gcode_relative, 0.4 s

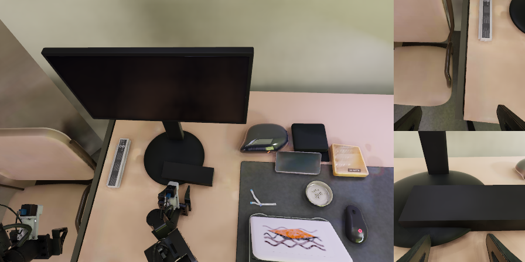R 453 -30 21, 96 -13 -24, -13 -99 1, 67. L 256 311 182, 60 4 -80, 6 -100 0, 90. Camera 142 -205 985, 49 11 -86, 7 -99 -9

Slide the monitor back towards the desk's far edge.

T1 G91 G1 X-15.1 Y4.8 Z-4.1 A-0.4 B0.9 C2.1 S67.6
T2 G91 G1 X0.0 Y0.0 Z0.0 A0.0 B0.0 C0.0 S89.8
